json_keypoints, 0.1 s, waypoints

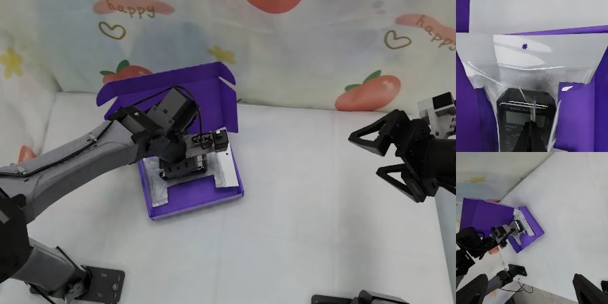R 253 -233 300, 32 55 -77, -32 -70 -63, 92. L 293 92 73, 15 -28 -95, -95 -32 -6, 2. Camera 36 -23 786, 37 4 -93, 11 -99 0
{"right": {"points": [214.6, -298.8, 392.2, 271.3, -193.6, 335.3, 235.4, -272.3, 264.2]}, "left": {"points": [274.9, 125.0, 187.1, 282.7, 88.3, 72.7, 303.1, 95.1, 73.9]}}

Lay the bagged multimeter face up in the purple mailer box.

{"right": {"points": [214.5, -301.3, 388.4, 271.1, -199.7, 325.0, 235.6, -282.9, 259.0]}, "left": {"points": [268.3, 134.5, 162.5, 269.1, 106.6, 45.4, 288.0, 113.1, 45.7]}}
